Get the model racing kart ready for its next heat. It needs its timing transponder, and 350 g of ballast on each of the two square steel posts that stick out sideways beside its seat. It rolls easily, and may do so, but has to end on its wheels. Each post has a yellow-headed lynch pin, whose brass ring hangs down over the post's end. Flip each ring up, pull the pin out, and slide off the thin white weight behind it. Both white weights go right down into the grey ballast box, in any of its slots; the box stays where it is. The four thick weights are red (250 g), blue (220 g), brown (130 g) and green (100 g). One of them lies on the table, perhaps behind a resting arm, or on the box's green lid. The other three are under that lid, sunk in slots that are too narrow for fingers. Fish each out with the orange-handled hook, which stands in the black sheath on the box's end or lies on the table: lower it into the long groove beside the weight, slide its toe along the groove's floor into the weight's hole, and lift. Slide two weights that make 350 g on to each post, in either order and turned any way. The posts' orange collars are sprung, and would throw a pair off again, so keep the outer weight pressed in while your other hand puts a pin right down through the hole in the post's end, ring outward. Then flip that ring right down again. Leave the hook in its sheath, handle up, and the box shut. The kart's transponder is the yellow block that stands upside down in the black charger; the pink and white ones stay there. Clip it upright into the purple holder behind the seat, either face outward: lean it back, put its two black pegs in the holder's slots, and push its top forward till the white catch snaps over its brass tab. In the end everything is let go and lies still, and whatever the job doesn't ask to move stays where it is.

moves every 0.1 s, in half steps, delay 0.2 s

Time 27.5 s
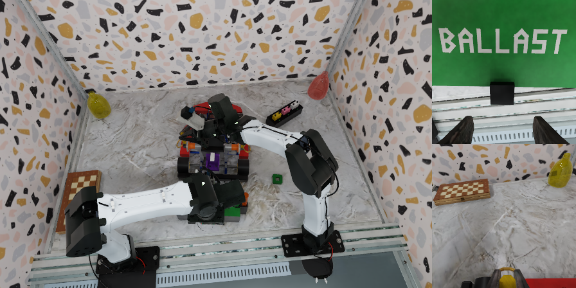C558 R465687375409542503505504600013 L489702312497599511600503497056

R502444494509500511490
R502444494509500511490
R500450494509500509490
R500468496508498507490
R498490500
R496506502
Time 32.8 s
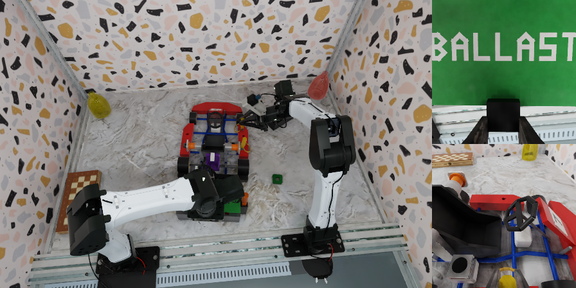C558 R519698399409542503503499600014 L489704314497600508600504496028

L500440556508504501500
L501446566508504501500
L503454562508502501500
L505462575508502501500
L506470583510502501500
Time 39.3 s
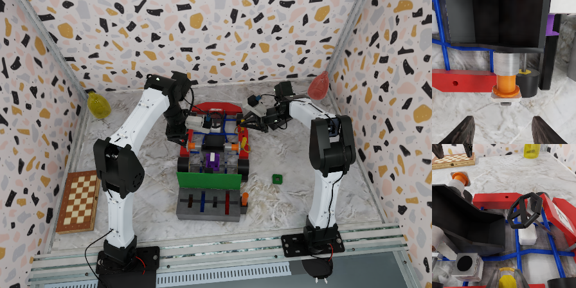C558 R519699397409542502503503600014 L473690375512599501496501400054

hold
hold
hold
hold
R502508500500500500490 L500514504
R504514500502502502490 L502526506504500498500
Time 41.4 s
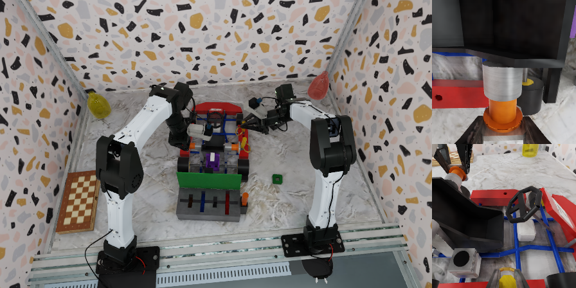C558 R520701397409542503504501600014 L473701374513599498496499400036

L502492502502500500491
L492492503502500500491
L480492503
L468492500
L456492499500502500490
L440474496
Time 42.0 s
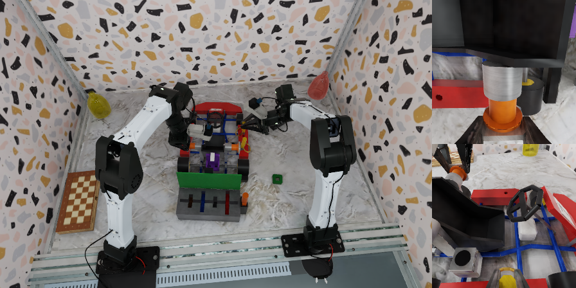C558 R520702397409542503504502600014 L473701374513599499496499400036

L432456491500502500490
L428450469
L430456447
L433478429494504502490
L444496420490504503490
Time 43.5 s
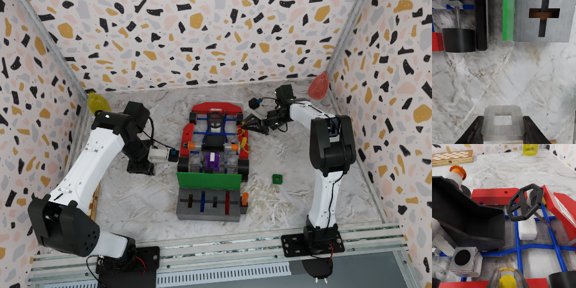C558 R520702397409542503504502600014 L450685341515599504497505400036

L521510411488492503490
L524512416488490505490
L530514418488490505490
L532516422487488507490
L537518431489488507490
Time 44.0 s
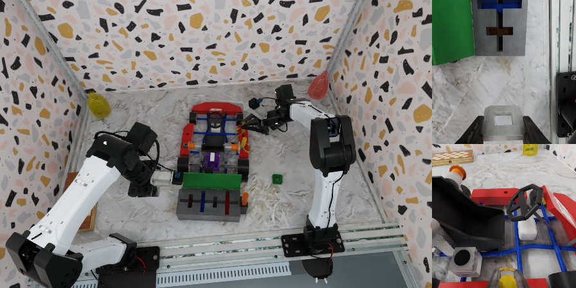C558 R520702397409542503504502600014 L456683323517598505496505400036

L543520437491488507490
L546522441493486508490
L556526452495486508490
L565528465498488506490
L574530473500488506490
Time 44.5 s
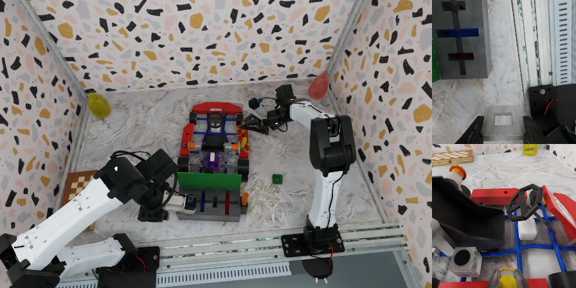C558 R520702397409542503504502600014 L465684307517598501493502400036

L557528492502488506490
L561536511502488506490
L570540525504490506490
L582548526503496508490
L583550542504498506490
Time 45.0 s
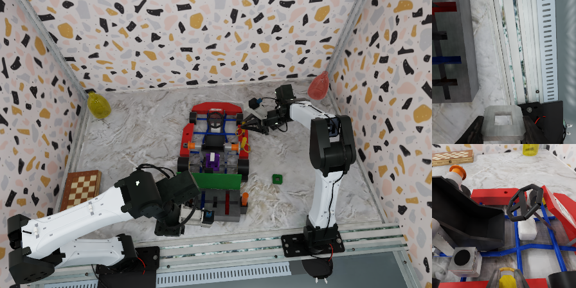C558 R520702397409542503504502600014 L476686298517598500493501400036

L580544562506498500490
L575538574506498498490
L566536585506498498490
L556536584
L544534577
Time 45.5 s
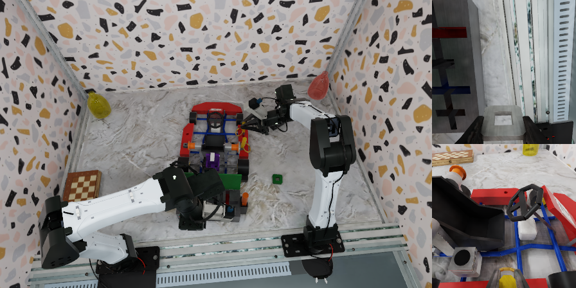C558 R520702397409542503504502600014 L489695305513599498495499400036

L536530561
L530526552
L525524546
L523524544
L519524540500502502490
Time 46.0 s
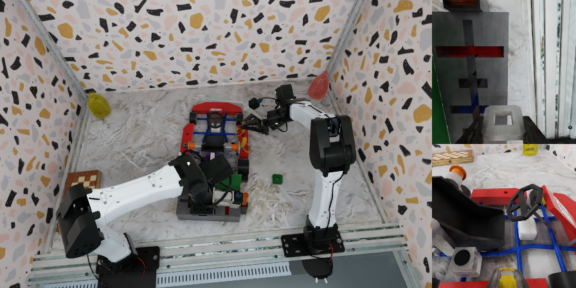C558 R520702397409542503504502600014 L495699315514599500496501400036

L520524534
L518522529
L516522529
L516522529
L514522529
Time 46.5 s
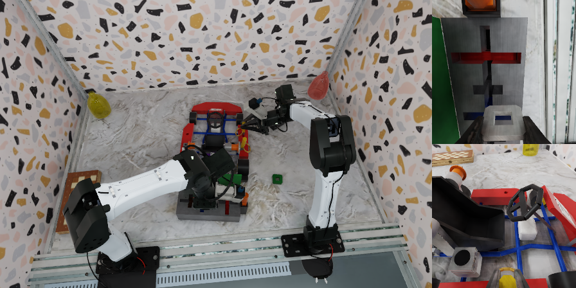C558 R520702397409542503504502600014 L497701320514599501496501400036

L514522525
L513520519
L511518517
L511518515
L509518515
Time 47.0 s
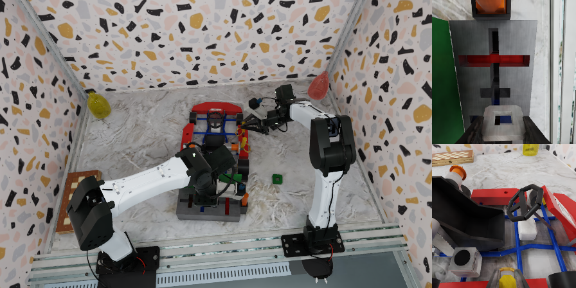C558 R520702397409542503504502600014 L497702323514599501496501400036

L509518515
L507516513
L506510506
L504502502
hold
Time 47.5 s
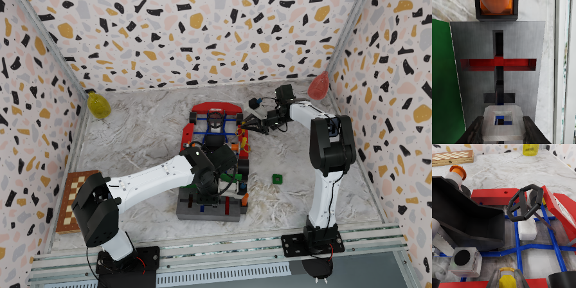C558 R520702397409542503504502600014 L498704324513599500495500400036

hold
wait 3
R500506500 L498508500500498504490
R498512500 L496512502498500506490
R498516500 L496516504497500508490
R500522498 L496514506497500508490
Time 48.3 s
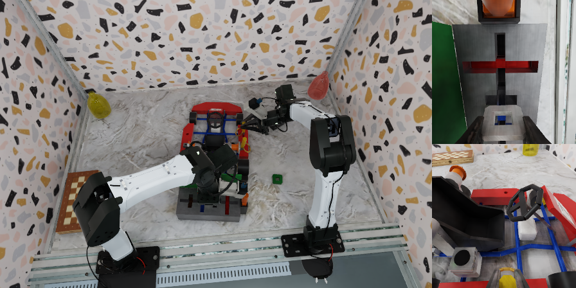C558 R520702397409542503504502600014 L499704325513599500495501400036

R500518500 L494510504
R500516500 L492504503
R500514500 L490502501
R502514500 L490500501
R502512500 L492500499
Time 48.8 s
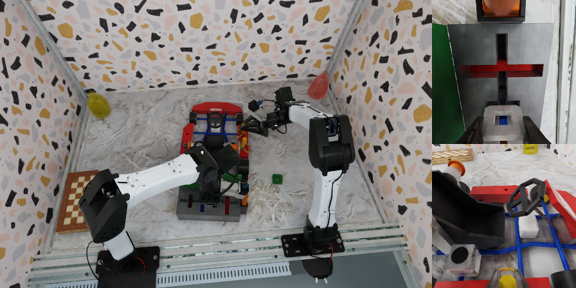C558 R520705397409542503504502600014 L499706325511599498495499400036

R500508500 L492500499
R500506500 L492500499
R500504500 L494500500
R502504500 L494500502
L496500502
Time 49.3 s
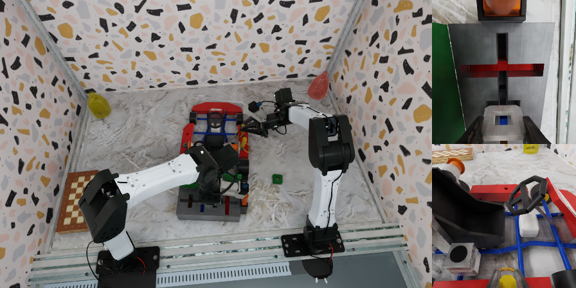C558 R520706397409541503504502600014 L499706325511599498495499400036

hold
hold
hold
hold
R502512502 L500504500502500498490
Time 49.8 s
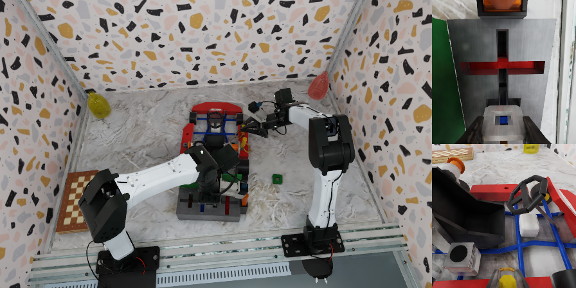C558 R520706397409541503504502600014 L498707325510600499495499400036

R502520502 L502510500502500496490
R502528500 L500522500
R500532500 L496534496
R500522500 L494536496
R500514500 L496532498500500498490
R502508500 L502520500
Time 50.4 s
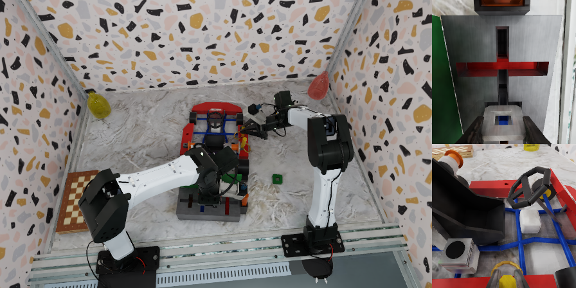C558 R520709397409541503504502600014 L498709325509600499495499400036

R502508500 L502514500
R502508500498502500523 L500512498500502498516
R500508500498502500523 L498512496498502498516
R500506500498502500517 L496512496498500500511
L496510496
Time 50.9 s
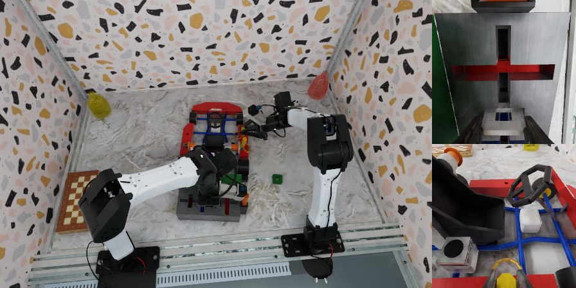C558 R520710397409541503504501600027 L498711325510599499495500400045

R500496502 L498506496
R502496502 L500506496
R512488499498500498500 L497492492496500500500
R522482496 L493480487494498502500
R541468493496506496500 L495450486490494497500
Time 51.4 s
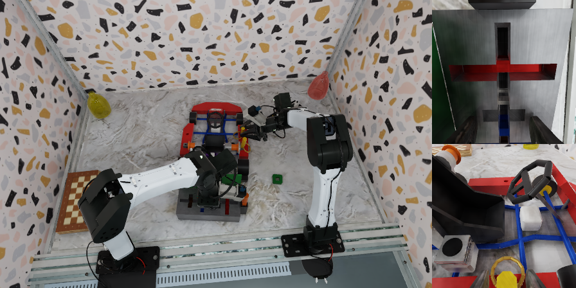C558 R520711397409541503504502600035 L498712325510599500495500400050

R559452494500512496500 L499420484487488491500
R559444492502514496500 L505406486487486487500
R554438472503520492500 L507390488487480479500
R546442453497524490500 L505386486484478477500
R538454451495526490500 L501396486484478479500
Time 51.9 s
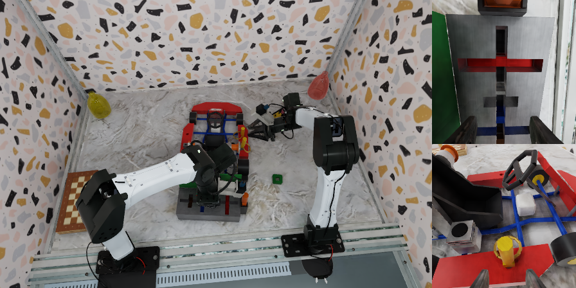C558 R529709396410544507512508599035 L498705325513599496499496400050

R536450452493532487500 L501396488480474476500
R540450451491538487500 L501396488478472472500
R531456460493532489500 L501410490482476477500
R527448458495534488500 L499412492482476475500
R525448454493538487500 L498414494480476472500
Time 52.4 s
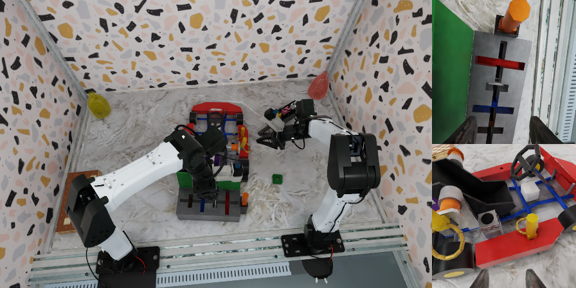C558 R536703383416552518530514594035 L498689326527596490513486402050

R521458453491534487500 L498424496482480475500
R516450451493534487500 L498422502482478473500
R512452445489536487500 L500422502482478469500
R506464442489532489500 L500430502484480473500
R503460438489534489500 L498430506484478471500
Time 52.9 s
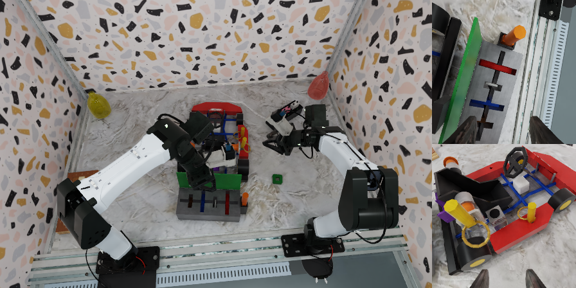C558 R541694374426559533550515585035 L496680329541590485526473407050

R501458436487536489500 L497432510484478469500
R502468444487532489500 L497438508486480471500
R500466440487536489500 L495440512486478469500
R501470436485542487500 L495444516485478465500
R502474446489536489500 L495454514488482469500
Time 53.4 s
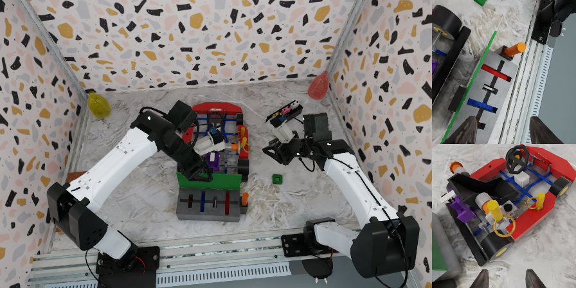C558 R539686362436565542565515575035 L494673334555582485536460416050

R504468446491542487505 L493460518486480469505
R502464446491550485505 L493460520485478465505
R501464460495540490500 L495462514488482471500
R503460460497548490500 L493462520488480469500
R507468460495556488500 L490462523487478465500
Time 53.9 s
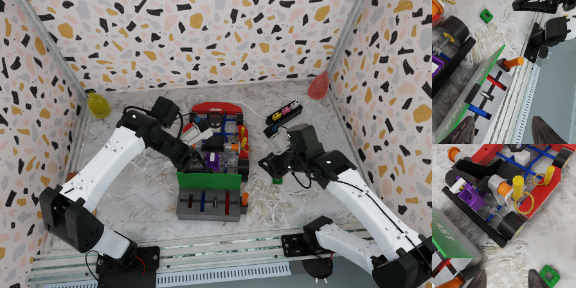C558 R534684347450575543577516562040 L489671340569572487543446428054

R488474445493558485500 L480470531483472461500
R488482447493562485500 L475472536483470459500
R495500460493572485500 L479472535485472457500
R496508466495574486500 L479470537485472457500
R494518469497574488500 L475470534487472457500
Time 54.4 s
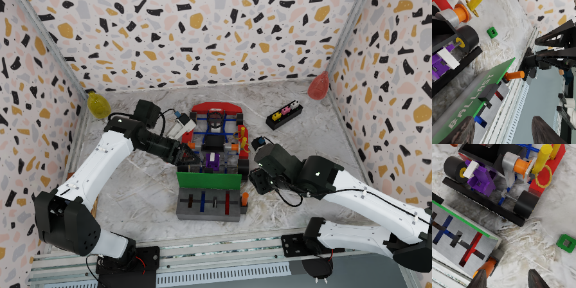C558 R527682333468584544589511544040 L483672346581558494546430445054

R490524473499574492500 L473472536487472457500
R489526481500564494500 L471472534489472457500
R489522487502552496500 L469472534489472457500
R492508495506536500500 L468472530489474457500
R494496500508524501500 L464472527491474457500
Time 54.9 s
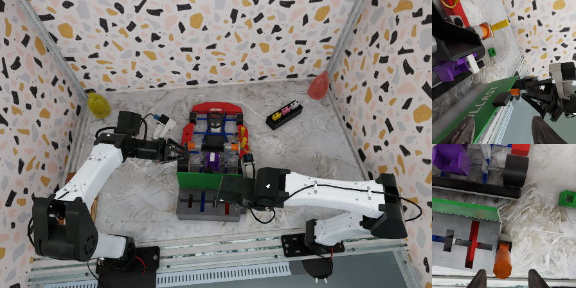C558 R521692324497590542600499509040 L474676353591540508540414468054

R500486506510516503500 L464470523493474459505
R501480508510508503500 L462468519495476462505
R505478510510504501500 L463464515497476464500
R505476510510502501500 L463462511498478466500
R505476510510500501500 L466462505498480470500
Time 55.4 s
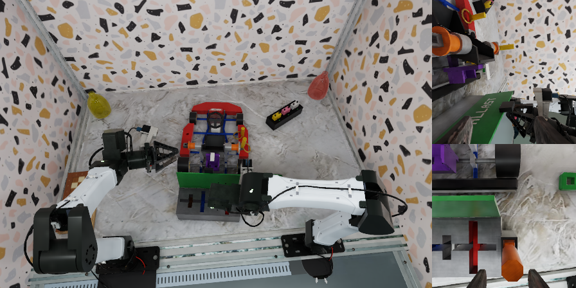C558 R519696322502591541600499495040 L465682356594522526525404491059

R503476510510500501500 L472458504502484474500
R503480508510498501500 L476456502505486480500
R504486506506498500500 L486456501509492487500
R504490504 L488462501509494491500
R502492502 L488468499509494491500
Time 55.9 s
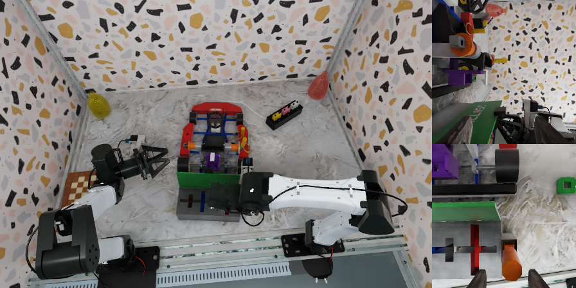C558 R519694323503590544600499495040 L457684356592509539509400504059

R500494500 L486476497507494492500
L486482497505494492500
L488482501504494494500
L490484501502494494500
L494486502504496496500
